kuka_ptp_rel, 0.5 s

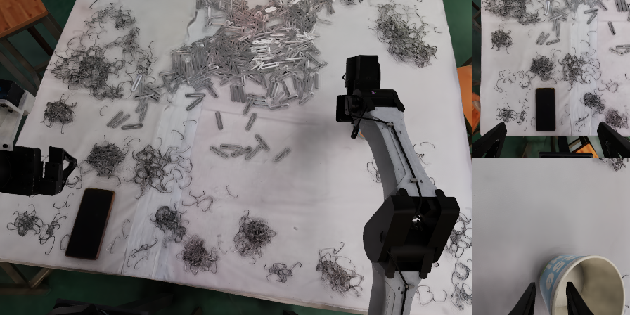R joints 7 144 128 -47 24 -1, 595 -275 65, 47 -35 -81, -6 -93 37, 33. L joints 13 77 97 -83 6 12, 276 331 299, 45 1 -89, 0 -100 -1, 95. Camera 151 2 761, 35 4 -93, 14 -99 1

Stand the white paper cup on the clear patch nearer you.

R: PTP_REL {A1 0.17, A2 0.18, A3 0.40, A4 -0.47, A5 0.08, A6 0.16}
R: GRIP(32.3)
